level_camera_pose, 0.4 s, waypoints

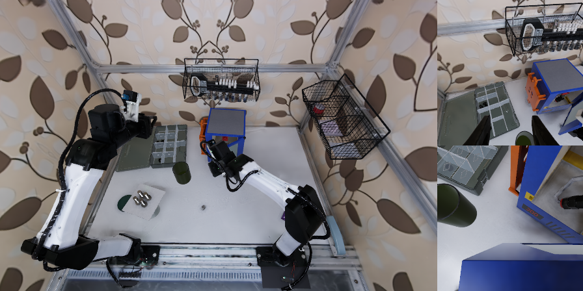R -23 726 470, -31 77 55, 87 0 50, 12. L -259 454 495, 25 36 90, 96 -1 -27, 45. Camera 895, -1 78 63, 100 2 0
R494681368469577555587500550012 L435614374525536590596499473045

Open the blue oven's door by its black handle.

R507682357450578538561500579000
